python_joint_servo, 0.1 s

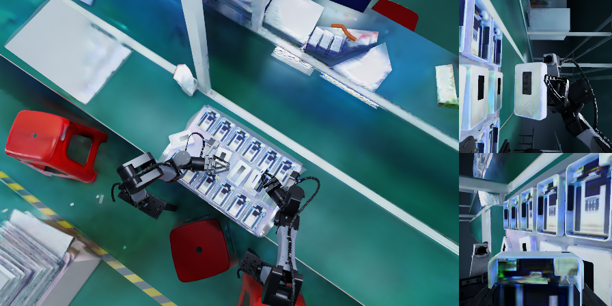R joints 14 84 41 6 -38 51, 341 -123 113, 47 74 -48, -5 -52 -85, 67. L joints -27 104 23 80 39 -90, 298 41 122, 41 -91 -1, 1 -1 100, 93. Camera 113 -71 1317, 20 11 -97, 49 -87 0
right.servo_j([0.237, 1.466, 0.710, 0.099, -0.660, 0.888])
right.gripper.move(0.067)
left.servo_j([-0.465, 1.813, 0.407, 1.389, 0.688, -1.568])
left.gripper.move(0.093)

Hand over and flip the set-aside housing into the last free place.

right.servo_j([0.295, 1.544, 0.648, 0.465, -0.736, 1.137])
right.gripper.move(0.061)
left.servo_j([-0.525, 1.838, 0.455, 1.369, 0.612, -1.577])
